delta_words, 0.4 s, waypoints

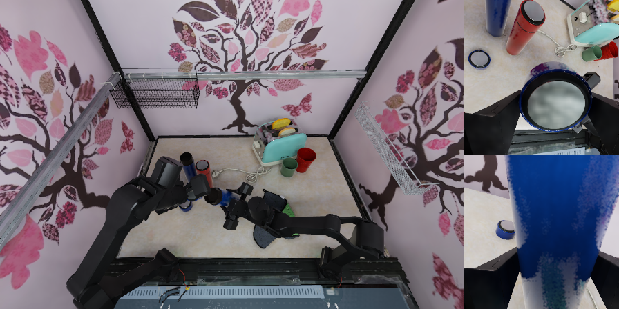R -39 712 348, -77 26 58, 42 -48 77, 58. L -135 557 294, 33 79 51, 88 -46 14, 58. Camera 881, -1 77 63, 100 1 0

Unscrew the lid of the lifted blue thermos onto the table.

R left 1 up 1 near 1 tipnear 1 tipleft 2 close 15 L left 4 up 6 away 5 tipaway 1 tipleft 1 close 14
